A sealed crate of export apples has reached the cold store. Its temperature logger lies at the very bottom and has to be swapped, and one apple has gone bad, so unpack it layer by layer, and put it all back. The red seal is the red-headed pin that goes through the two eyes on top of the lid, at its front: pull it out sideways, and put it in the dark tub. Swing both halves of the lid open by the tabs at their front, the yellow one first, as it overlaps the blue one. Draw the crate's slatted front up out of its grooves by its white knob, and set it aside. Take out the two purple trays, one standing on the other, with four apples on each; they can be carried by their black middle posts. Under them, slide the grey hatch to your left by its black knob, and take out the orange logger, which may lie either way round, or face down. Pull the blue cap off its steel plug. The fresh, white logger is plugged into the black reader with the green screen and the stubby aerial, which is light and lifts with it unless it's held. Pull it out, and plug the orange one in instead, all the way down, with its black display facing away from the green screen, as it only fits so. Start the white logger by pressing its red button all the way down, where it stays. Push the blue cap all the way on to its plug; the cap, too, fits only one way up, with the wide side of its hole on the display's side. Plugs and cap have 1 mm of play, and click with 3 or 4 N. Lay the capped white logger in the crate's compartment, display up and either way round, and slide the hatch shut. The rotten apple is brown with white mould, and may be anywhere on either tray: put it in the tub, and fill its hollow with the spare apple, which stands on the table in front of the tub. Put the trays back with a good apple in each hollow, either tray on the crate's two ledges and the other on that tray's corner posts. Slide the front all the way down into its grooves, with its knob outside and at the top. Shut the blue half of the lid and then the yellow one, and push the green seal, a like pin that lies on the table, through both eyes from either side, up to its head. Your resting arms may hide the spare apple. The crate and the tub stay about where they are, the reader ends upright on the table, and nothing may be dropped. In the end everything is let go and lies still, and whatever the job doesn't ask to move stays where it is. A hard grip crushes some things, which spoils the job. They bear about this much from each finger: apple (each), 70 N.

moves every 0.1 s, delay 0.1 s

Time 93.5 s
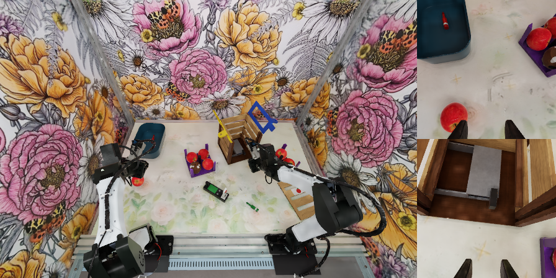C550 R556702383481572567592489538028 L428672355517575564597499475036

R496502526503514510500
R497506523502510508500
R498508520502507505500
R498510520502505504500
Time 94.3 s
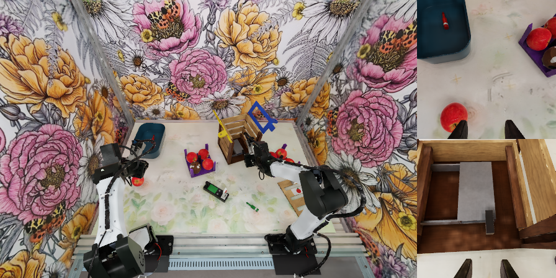C550 R555705393482569570596499526028 L428672355517575564597499475036

R499508513501503502500
R499509513501503502500
R500507511501503501500
R500505508
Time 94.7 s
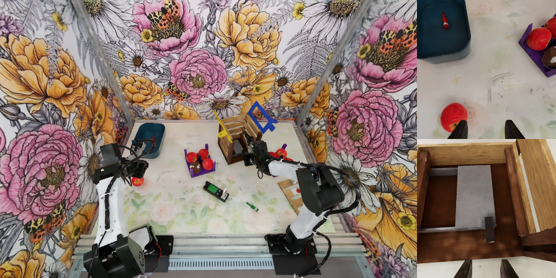C550 R554707395482568571597500525028 L428672355517575564597499475036

R501504507
R501504506
R500504506
R501505506
R501504504
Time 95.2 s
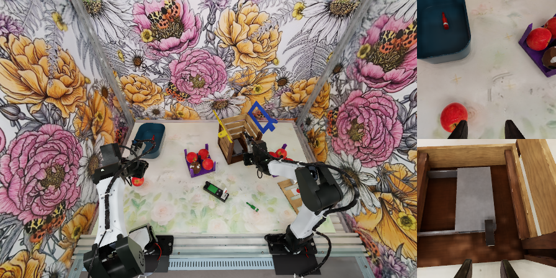C550 R554707396482568571597500525027 L428672355517575564597499475036

R501503503
R501500502
hold
hold
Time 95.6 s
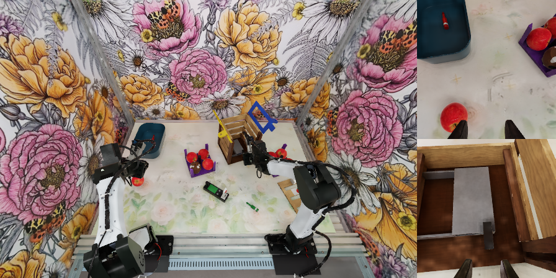C550 R554708397483568571597500523027 L428672355517575564597499475036

hold
hold
R500505505
R500510510
R499513514
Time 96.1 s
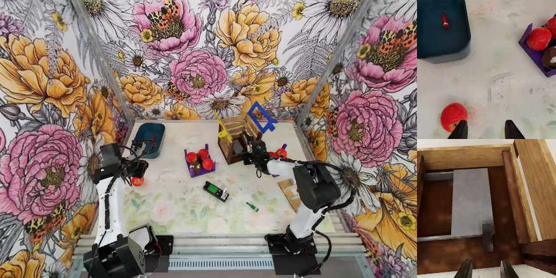C550 R554709398483568572597500523027 L428672355517575564597499475036

R498514514
R496509511501499500495
R495505509501498501495
R491501503501497501490
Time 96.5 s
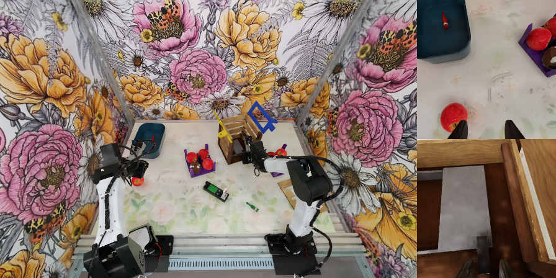C550 R554713402484569571598500522024 L428672355517575564597499475036

R488499500501496500492
R482499495500495500500
R477500493500494500500
R472500491500493500500
